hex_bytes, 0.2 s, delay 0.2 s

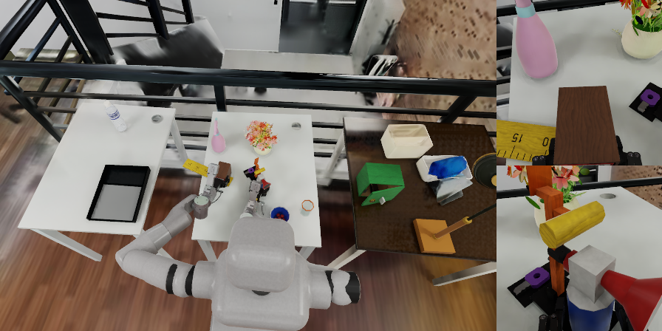R 63 1255 658, 29 26 92, 95 0 -30, 57. L -138 1203 670, 24 47 85, 96 0 -27, 60. Camera 1279, 0 85 52, 100 0 0

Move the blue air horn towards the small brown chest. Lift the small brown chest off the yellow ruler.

7F57FE7F1800800800234800800800800800800542
